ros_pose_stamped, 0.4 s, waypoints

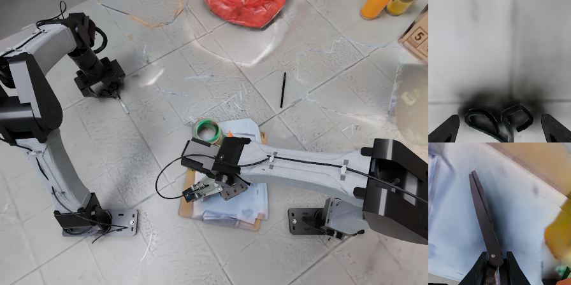R 105 -35 41, 0 0 -100, 90 44 0, 24. L 424 343 15, 0 0 -100, 54 -84 0, 92. Camera -3 -5 705, 32 0 -95, -1 -100 0
right_pose: {position: {x: 0.1049, y: -0.0352, z: 0.0408}, orientation: {x: -0.528, y: -0.849, z: -0.001, w: 0.002}}
right_gripper: {position: 0.0237}
left_pose: {position: {x: 0.4238, y: 0.3435, z: 0.0154}, orientation: {x: 0.959, y: 0.283, z: 0.000, w: 0.002}}
left_gripper: {position: 0.0922}

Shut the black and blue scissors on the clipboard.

right_pose: {position: {x: 0.1046, y: -0.0349, z: 0.0273}, orientation: {x: -0.539, y: -0.842, z: 0.003, w: -0.001}}
right_gripper: {position: 0.0133}
left_pose: {position: {x: 0.4230, y: 0.3465, z: 0.0128}, orientation: {x: 0.960, y: 0.281, z: -0.003, w: 0.000}}
